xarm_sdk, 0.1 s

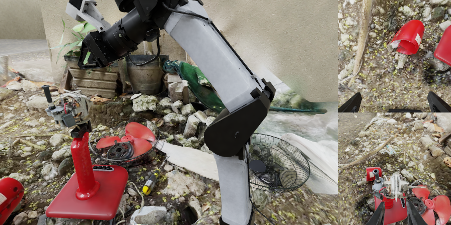R 356 -61 475, 59 63 -50, 73 -68 -1, 33. L 273 352 310, 43 1 -90, 0 -100 -1, 95. Camera -107 -39 571, 77 -41 -49, -47 -88 0
right.set_servo_cartesian([355.5, -61.5, 475.3, -179.4, -60.1, 46.3])
right.set_gripper_position(296)
left.set_servo_cartesian([273.2, 352.1, 310.4, -179.2, -25.7, -0.1])
left.set_gripper_position(850)

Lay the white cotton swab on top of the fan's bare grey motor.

finish()
